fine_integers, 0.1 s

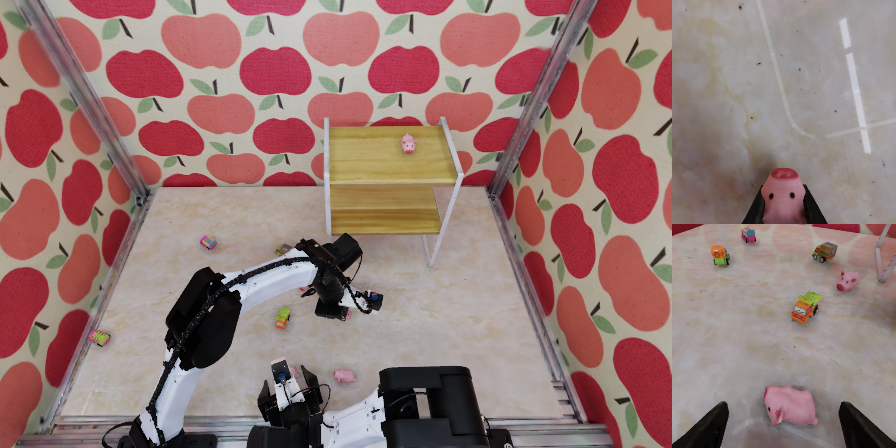R 135 67 48, 84 30 -45, 35 -94 1, 80. L 291 -65 43, -6 -29 -96, -97 26 -1, 23. Camera -110 -40 890, 63 -1 -78, -2 -100 0
13504,6665,4836,-24966,-4561,-15404,8025,29096,-6497,4321,17636,-23023,2817,2255

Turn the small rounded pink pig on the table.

13502,6666,4861,-24961,-4556,-15400,8144,28618,-6689,4413,17239,-22771,2750,1774
